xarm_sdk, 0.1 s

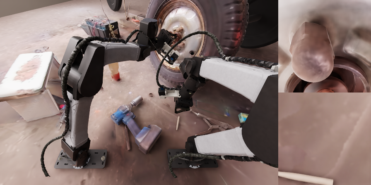R 210 -193 103, 2 13 -99, 98 -19 -1, 67. L 476 -178 312, 58 -81 -7, 29 29 -91, 39. Camera -104 1 551, 67 -2 -75, -1 -100 2
right.set_servo_cartesian([210.3, -193.2, 103.0, -179.7, -7.5, 78.8])
right.set_gripper_position(613)
left.set_servo_cartesian([476.3, -178.3, 311.7, -94.7, 24.2, -146.3])
left.set_gripper_position(353)

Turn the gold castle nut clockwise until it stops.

right.set_servo_cartesian([210.4, -193.2, 103.2, -179.7, -7.5, 78.9])
right.set_gripper_position(622)
left.set_servo_cartesian([475.3, -178.3, 315.7, -94.1, 22.0, -146.9])
left.set_gripper_position(355)
